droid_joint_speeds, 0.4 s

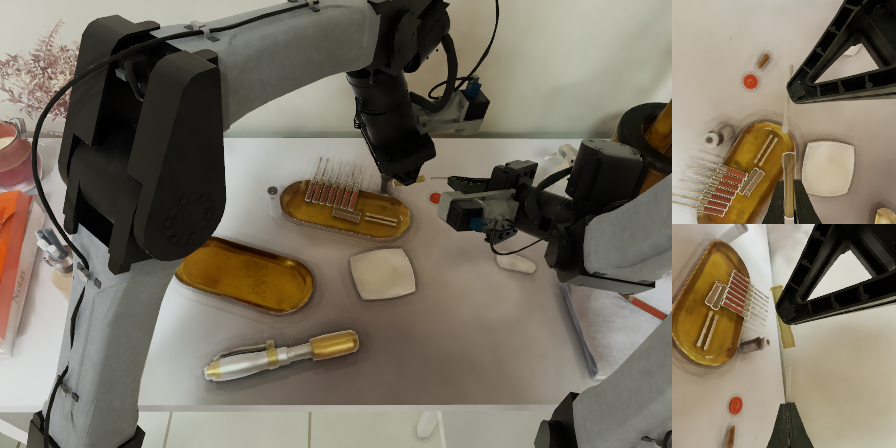R joints -12 96 26 44 -54 -89, 364 -169 108, 69 68 -26, 44 -11 89, 2. L joints -39 124 113 -64 11 34, 357 -98 128, 7 -32 -95, -96 -27 1, 8. Camera -81 -2 573, 62 0 -78, 0 -100 0

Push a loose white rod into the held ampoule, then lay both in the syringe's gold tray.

[0.00, 0.02, -0.01, 0.06, -0.01, 0.03, 1.00, 0.00, 0.00, 0.00, 0.00, 0.00, 0.00, 0.96]
